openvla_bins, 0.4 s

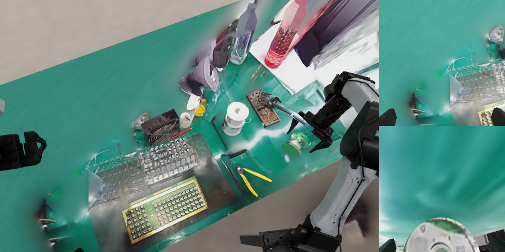R 393 50 842, -38 68 63, 68 67 -30, 93. L -372 47 525, -6 -7 100, 99 -13 5, 94. Camera 817, 0 -42 -91

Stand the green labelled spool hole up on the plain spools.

127 128 128 128 129 129 140 128 128 128 128 128 128 255
